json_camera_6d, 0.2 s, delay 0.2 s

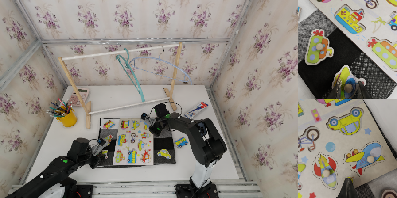R 12 188 937, -46 39 80, 44 -68 59, 0. L -256 306 844, 43 15 89, 73 53 -44, 27. Camera 875, 1 -65 -76
{"right": {"position": [0.012, 0.188, 0.937], "rotation": [-0.771, -0.622, -0.140, 0.442, -0.679, 0.586], "gripper": 0.000}, "left": {"position": [-0.256, 0.306, 0.844], "rotation": [0.537, -0.835, -0.119, 0.726, 0.529, -0.438], "gripper": 0.027}}

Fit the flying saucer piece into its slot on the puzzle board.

{"right": {"position": [0.016, 0.205, 0.951], "rotation": [-0.778, -0.616, -0.125, 0.440, -0.676, 0.591], "gripper": 0.000}, "left": {"position": [-0.258, 0.313, 0.846], "rotation": [0.541, -0.835, -0.103, 0.725, 0.525, -0.446], "gripper": 0.003}}
